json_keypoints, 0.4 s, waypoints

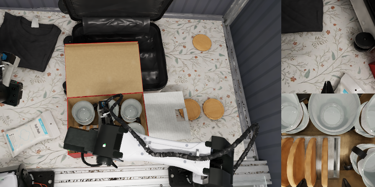R 137 25 147, 35 2 -94, 9 -100 1, 45. L 292 306 182, 54 -15 -83, -26 -97 1, 0. Camera 1 7 886, 35 -13 -93, -4 -99 12
{"right": {"points": [95.0, 21.7, 259.6, 133.9, 56.7, 146.9, 139.6, -7.7, 147.4]}, "left": {"points": [226.9, 323.8, 281.5, 289.1, 296.0, 182.2, 294.3, 315.3, 182.1]}}

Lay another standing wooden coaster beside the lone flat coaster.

{"right": {"points": [94.4, 24.3, 254.6, 135.0, 49.2, 142.3, 139.1, 4.9, 142.7]}, "left": {"points": [226.7, 323.7, 281.4, 289.0, 296.0, 182.2, 294.3, 315.3, 182.1]}}
